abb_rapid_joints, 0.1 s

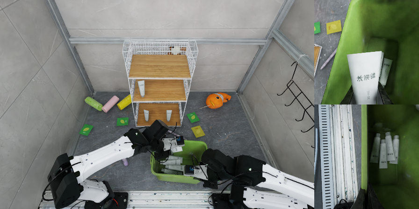R joints 66 48 46 -58 -6 -19, 70 -105 160, 11 50 -86, 99 -8 8, 3. L joints -53 78 62 -39 14 28, 183 0 176, 15 -59 -80, -99 -12 -10, 28. Camera -129 59 883, 65 1 -76, 1 -100 0
T_ROB_R: MoveAbsJ [65.6,47.8,45.8,-57.9,-5.8,-19.5], vmax, fine, tool0;
T_ROB_R: g_MoveTo 2.9;
T_ROB_L: MoveAbsJ [-52.8,78.5,61.7,-38.9,13.6,28.3], vmax, fine, tool0;
T_ROB_L: g_MoveTo 27.6;

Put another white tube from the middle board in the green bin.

T_ROB_R: g_MoveTo 0.0;
T_ROB_L: MoveAbsJ [-52.2,82.0,63.1,-42.8,17.4,31.5], vmax, fine, tool0;
T_ROB_L: g_MoveTo 0.0;
